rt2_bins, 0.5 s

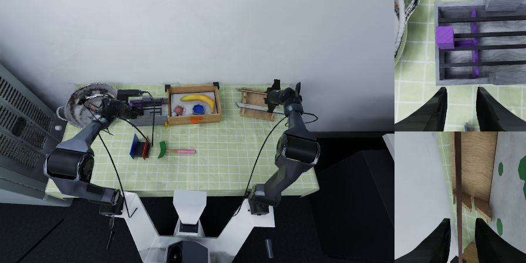R 445 -372 168, 64 5 -77, -76 14 -63, 21. L 362 251 140, 44 0 -90, 2 -100 1, 26. Camera -142 -29 938, 46 -2 -89, 0 -100 2

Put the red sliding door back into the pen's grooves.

0 128 128 128 128 128 128 203 83 109 114 129 128 117 189
